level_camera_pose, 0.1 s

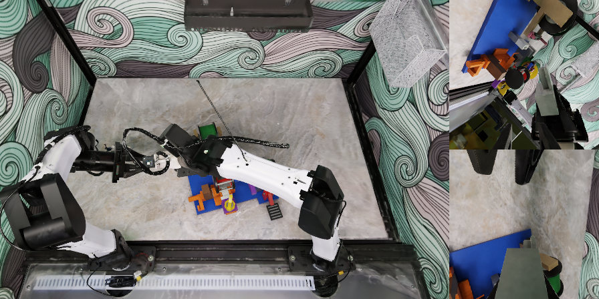R -129 702 359, -39 80 45, -11 -53 84, 28. L -225 702 332, 90 41 13, 21 -70 68, 29. Camera 890, 1 88 48, 100 -1 0
R468676340461580545489447584028 L444676333590541513521430568029

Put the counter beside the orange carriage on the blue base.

R479680340478593528475467591000 L441675333583553517537425554029
